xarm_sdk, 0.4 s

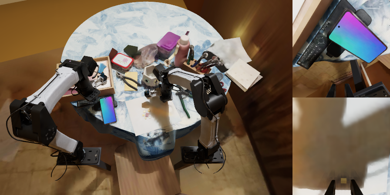R 314 -134 18, -1 -1 -100, 100 7 -1, 24. L 255 245 132, -2 1 -100, -61 -79 1, 14. Camera -127 -16 857, 48 -1 -88, -1 -100 1
right.set_servo_cartesian([314.3, -134.5, 18.4, -179.5, 0.3, 93.8])
right.set_gripper_position(215)
left.set_servo_cartesian([255.5, 244.9, 131.7, 179.7, 1.3, -37.6])
left.set_gripper_position(129)

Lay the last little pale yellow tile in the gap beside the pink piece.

right.set_servo_cartesian([315.3, -134.7, 14.8, -179.6, 0.4, 93.4])
right.set_gripper_position(217)
left.set_servo_cartesian([255.3, 244.9, 131.4, 179.7, 1.3, -37.6])
left.set_gripper_position(125)
